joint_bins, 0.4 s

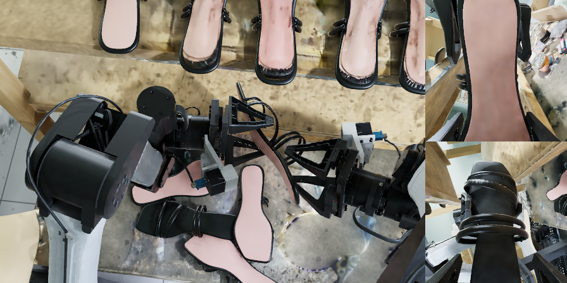R joints -26 101 49 -58 -73 -8, 275 -132 369, 33 90 -28, -30 -18 -94, 81. L joints -16 127 43 81 72 74, 332 -82 346, 4 -100 -2, -33 1 -94, 73. Camera 55 -22 1069, 34 3 -94, 9 -100 0

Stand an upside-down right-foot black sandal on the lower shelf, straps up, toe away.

135 116 115 152 127 152 218 128 128 128 128 128 128 87
